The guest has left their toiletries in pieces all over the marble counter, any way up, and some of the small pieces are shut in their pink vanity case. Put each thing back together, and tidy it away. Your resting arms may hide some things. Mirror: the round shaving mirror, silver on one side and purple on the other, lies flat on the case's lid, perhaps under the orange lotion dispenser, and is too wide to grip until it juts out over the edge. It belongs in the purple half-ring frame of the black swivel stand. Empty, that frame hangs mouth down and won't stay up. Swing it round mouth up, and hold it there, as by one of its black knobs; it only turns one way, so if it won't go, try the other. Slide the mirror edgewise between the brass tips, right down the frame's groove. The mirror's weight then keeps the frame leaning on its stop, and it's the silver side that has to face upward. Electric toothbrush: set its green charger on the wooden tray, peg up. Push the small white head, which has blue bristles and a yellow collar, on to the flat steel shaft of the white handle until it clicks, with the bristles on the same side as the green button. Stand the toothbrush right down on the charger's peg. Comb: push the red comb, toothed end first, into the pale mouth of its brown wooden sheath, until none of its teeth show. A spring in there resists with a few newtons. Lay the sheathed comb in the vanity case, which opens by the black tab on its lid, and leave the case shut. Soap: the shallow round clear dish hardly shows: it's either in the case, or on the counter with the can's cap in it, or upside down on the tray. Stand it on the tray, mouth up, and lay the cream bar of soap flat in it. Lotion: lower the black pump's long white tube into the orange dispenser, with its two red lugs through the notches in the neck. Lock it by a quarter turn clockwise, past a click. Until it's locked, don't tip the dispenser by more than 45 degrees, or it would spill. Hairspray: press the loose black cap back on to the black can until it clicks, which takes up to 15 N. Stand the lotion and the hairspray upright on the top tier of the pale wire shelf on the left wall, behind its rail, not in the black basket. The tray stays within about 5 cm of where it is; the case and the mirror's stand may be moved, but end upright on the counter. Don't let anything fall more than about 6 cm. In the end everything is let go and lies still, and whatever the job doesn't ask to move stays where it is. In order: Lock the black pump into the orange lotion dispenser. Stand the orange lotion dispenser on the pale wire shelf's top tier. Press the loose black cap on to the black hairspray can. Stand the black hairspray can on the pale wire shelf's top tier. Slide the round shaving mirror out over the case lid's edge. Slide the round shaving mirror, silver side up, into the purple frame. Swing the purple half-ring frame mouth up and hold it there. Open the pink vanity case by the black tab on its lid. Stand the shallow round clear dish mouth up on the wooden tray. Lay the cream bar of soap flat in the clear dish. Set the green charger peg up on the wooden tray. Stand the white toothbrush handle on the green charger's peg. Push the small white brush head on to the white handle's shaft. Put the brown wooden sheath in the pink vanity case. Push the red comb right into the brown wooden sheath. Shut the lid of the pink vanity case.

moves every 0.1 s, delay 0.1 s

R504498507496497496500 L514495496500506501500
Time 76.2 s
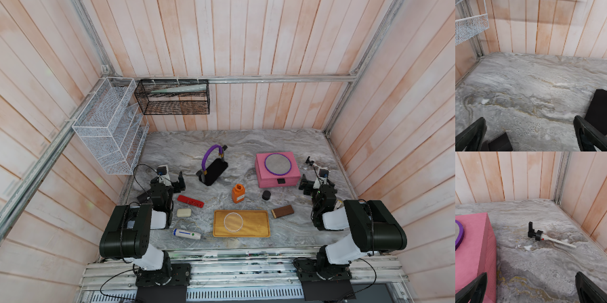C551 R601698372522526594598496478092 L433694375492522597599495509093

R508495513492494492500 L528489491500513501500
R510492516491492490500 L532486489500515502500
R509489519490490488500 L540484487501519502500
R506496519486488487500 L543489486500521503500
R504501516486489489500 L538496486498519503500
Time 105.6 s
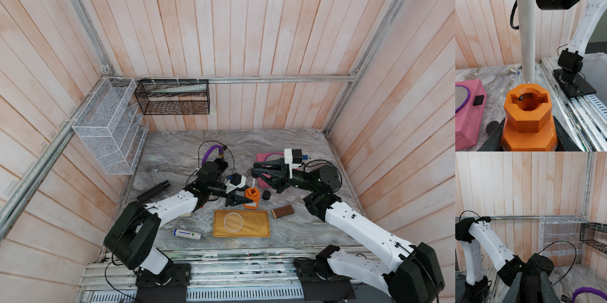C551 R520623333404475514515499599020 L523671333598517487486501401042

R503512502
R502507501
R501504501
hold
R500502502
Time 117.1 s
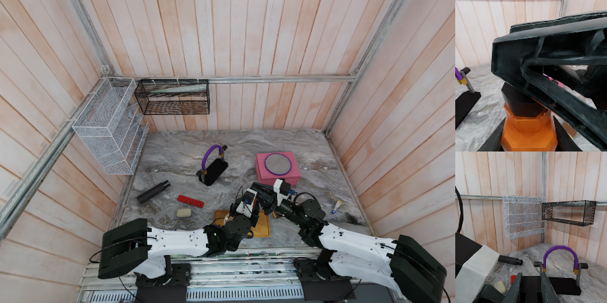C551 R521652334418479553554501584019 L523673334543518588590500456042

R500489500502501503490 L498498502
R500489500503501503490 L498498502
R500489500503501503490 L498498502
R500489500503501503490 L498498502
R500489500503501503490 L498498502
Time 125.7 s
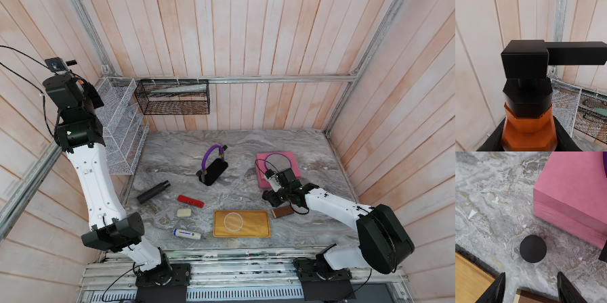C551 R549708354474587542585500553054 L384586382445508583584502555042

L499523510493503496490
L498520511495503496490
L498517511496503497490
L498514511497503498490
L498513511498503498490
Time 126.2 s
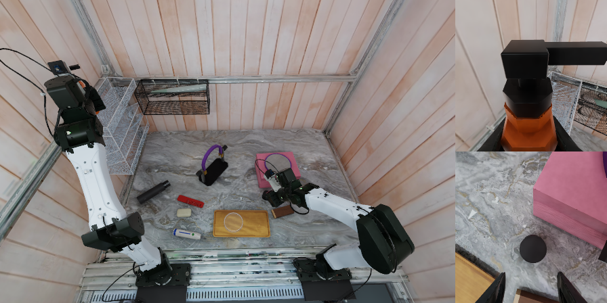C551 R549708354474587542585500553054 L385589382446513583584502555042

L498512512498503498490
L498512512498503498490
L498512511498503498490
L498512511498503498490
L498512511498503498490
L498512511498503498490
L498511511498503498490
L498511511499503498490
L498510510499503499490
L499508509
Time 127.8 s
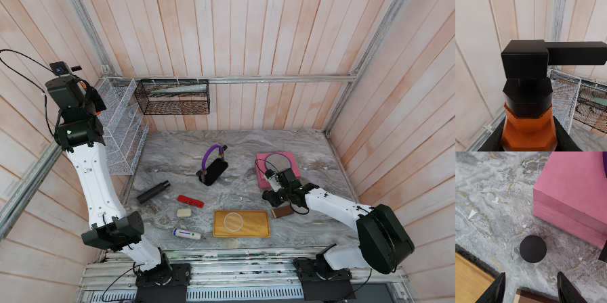C551 R549708354474587542585500553054 L385591383447515583585502553042

L498505506
L498505506
L498505506
L498505506
L498505506
L498505506
L498505506
L499504505
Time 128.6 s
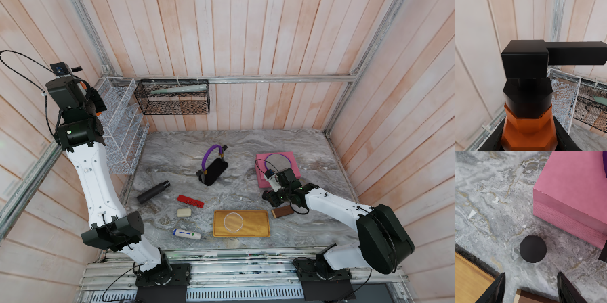C551 R549708354474587542585500553054 L384592383448516584585502553042

L499501505
L499501504
L499501504
L499501504
L499501504
L499501504
L499501504
L499501503
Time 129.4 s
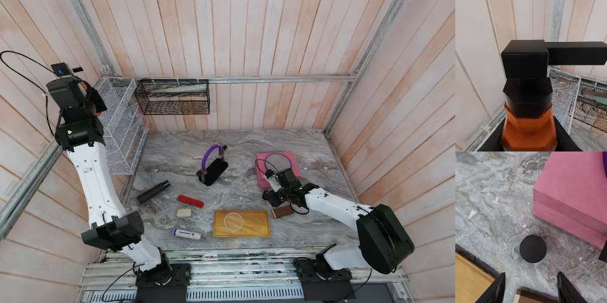C551 R549708354474587542585500553054 L384592384448516584585502552042

L499501503
L499502503
L498512510
L497523517
L498529524
L501520525
L503504523506499502490
L504500526507499502490
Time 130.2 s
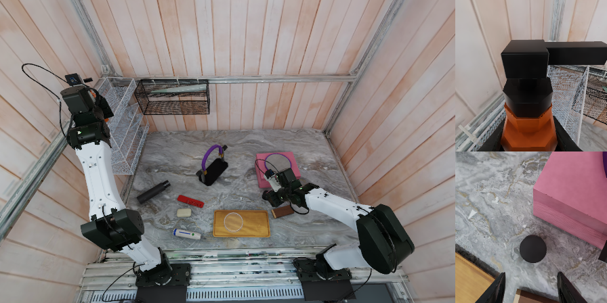C551 R549708354474587542585500553054 L382604391449521583585502552042

L501502520505499501490
L499510519
L498512516
L499510515
L501510514
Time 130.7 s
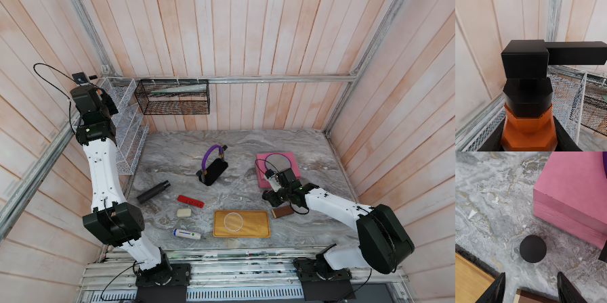C551 R549708354474587542585500553054 L382606397448516584585501552042

L502510511
L502510509
L501509508
L502507508
L502508508
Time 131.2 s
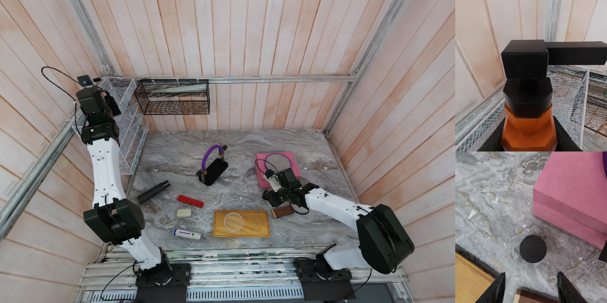C551 R549708354474587542585500553054 L382610400448516584585501552042

L503507508
L502507506
L502508505
L502508504
L503508504
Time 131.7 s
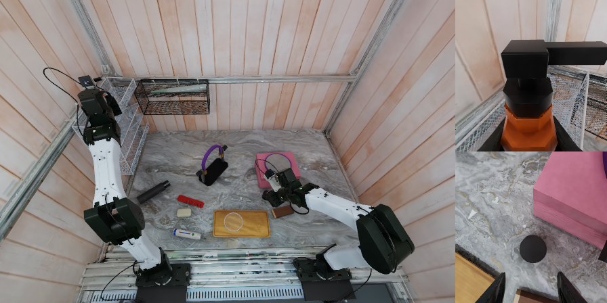C551 R549708354474587542585500553054 L382610401448514584585501553042

L503508504
L503508504
L503508504
L503508504
L503508504
L503508504
L502508504
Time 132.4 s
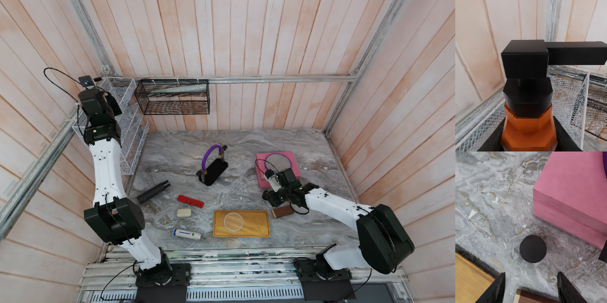C551 R549708354474587542585500553054 L382610401447514584585501553042

L501508503
L501508503
L500508502
L500508502
L500508502
L500508502
L500508502
L500508502
L500507502
L500508502
L500507502
L500507502498500499522
L500507502498500499522
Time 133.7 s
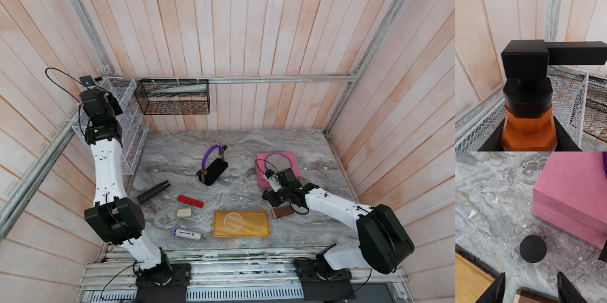C551 R549708354474587542585500553054 L383610401447513584585501553042

L500507502498500499520
L500508501
L499509501497500499500
L499509501497500500500
L504496493497500500500
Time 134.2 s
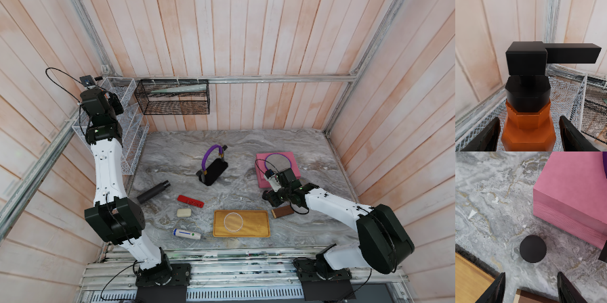C551 R549708354474587542585500553054 L383610402448513584585500553062

L509483486497500500500
L516471479497501500500
L520461472497501501500
L528470470493505503500
L535482468488508504500
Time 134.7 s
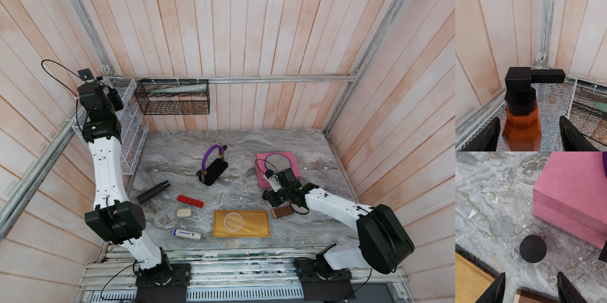C551 R549708354474587542585500553054 L387602399449512585586500551062

L536491469486509505500
L539498468484511508500
L542503467483513511500
L534504471485511510500
L531515474483511511500
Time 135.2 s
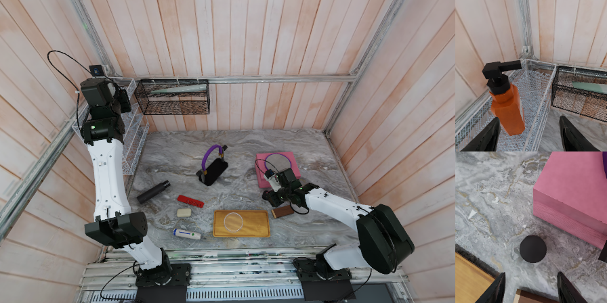C551 R549708354474587542585500553054 L401599393458521588591512540062

L529527476481511511500
L523528481483510509500
L522532481483510510500
L520532480484510511500
L518530480485510510500
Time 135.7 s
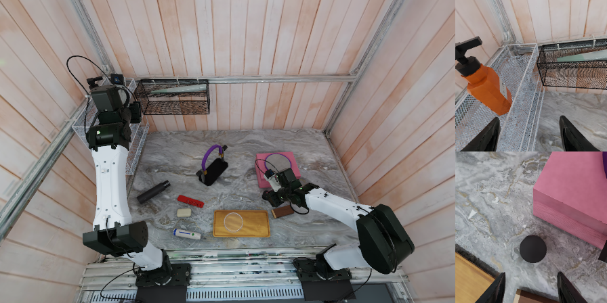C551 R549708354474587542585500553054 L410608388466533588593527526062

L518530480486510511505
L515532481486510511505
L514535481486509511500
L512535483486509511500
L510536484487509511500
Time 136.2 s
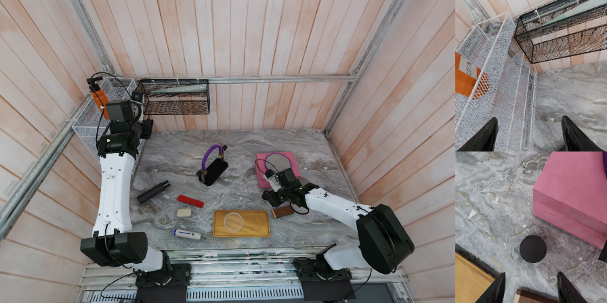C551 R549708354474587542585500553054 L416624385472546584591539509067

L508537484487509511500
L505522486492507509500
L504521487492507509500
L504523488492507509500
L504531486490508510500
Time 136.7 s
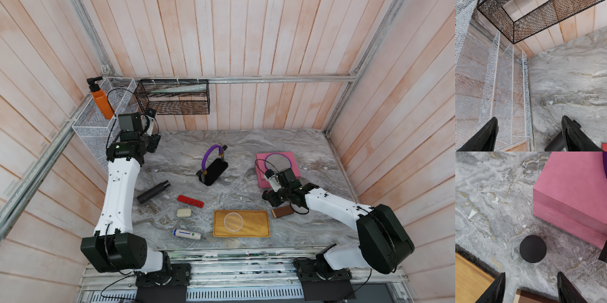C551 R549708354474587542585500553054 L419640382474557578588548494067

L503523488492506508500
L501523488491506508505
L501525488491506509505
L500534487489507510500
L499527487490506508500
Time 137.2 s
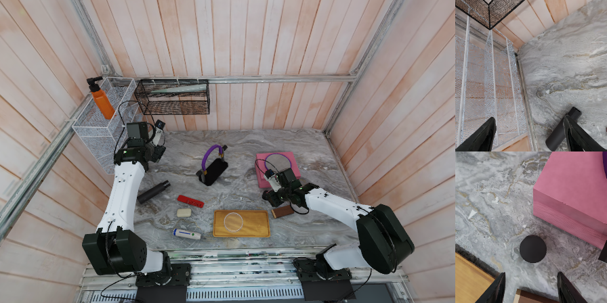C551 R549708354474587542585500553054 L420654379476565572583552481072

L498525488490506508500
L497527488490506508500
L496539486487506509500
L496532487488505507500
L495531488488505507500
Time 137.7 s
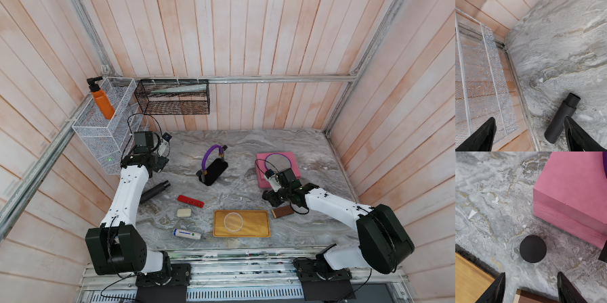C551 R549708354474587542585500553054 L420667376475572565577555468072

L494535489487505508500
L493546486483506508500
L494538487485505507500
L493536486485505506500
L493535485484506506500
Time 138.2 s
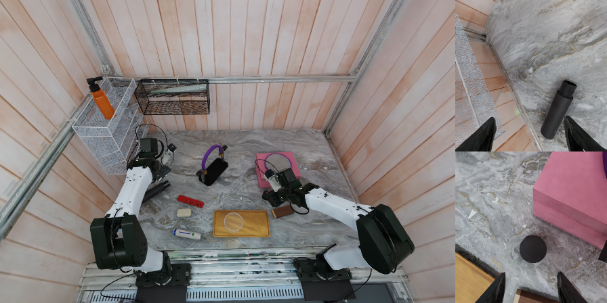C551 R549708354474587542585500553054 L419680374474579556571554456072

L492541483482506507500
L490547480479507507500
L489545478479506506500
L488538478481506505500
L490527481485504504500
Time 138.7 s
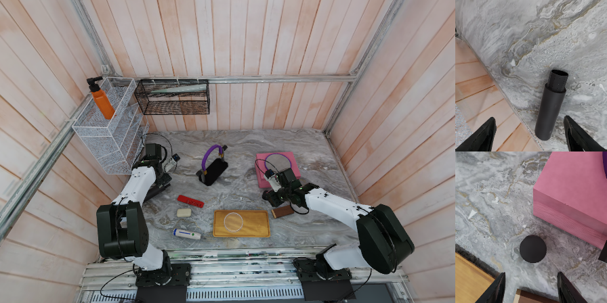C551 R549708354474587542585500553054 L418694371473586543564549441072

L491523481486504504500
L492520481486504503500
L492521480485503503500
L492519479486502502500
L493517479487502502500
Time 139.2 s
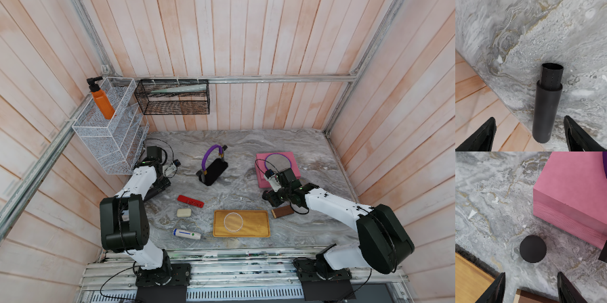C551 R549708354474587542585500553054 L416701369472589536560546434072

L493515478487502501500
L494517478487502501500
L494517478487501501500
L495516477487501501500
L495515478487501501500
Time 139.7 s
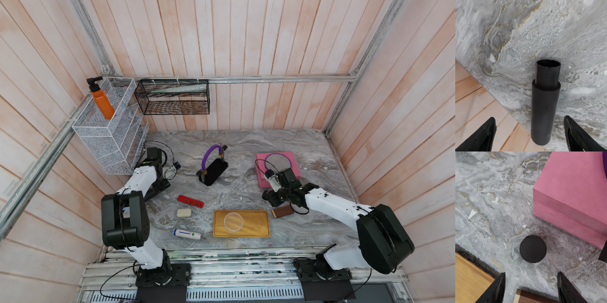C551 R549708354474587542585500553054 L415704368472590533558543431072

L495513478488501501500
L496512479488501500500
L496510479489500500500
L496509479490500500500
L496508480490500500500
